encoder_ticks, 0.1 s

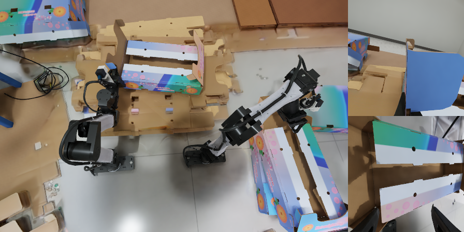R joints -60 97 104 -93 37 21, 63 -544 274, -48 -36 -80, -85 -2 52, 71. L joints -8 84 24 68 -2 -14, 406 178 245, 98 -11 15, -14 -96 25, 3. Camera -151 -29 1017, 36 -6 -93, -8 -100 3
1360,3147,3233,994,2469,2286,71,1956,3007,2322,2827,2031,1888,3

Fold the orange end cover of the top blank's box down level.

1393,3125,3323,999,2504,2246,54,1956,3007,2322,2827,2031,1888,0
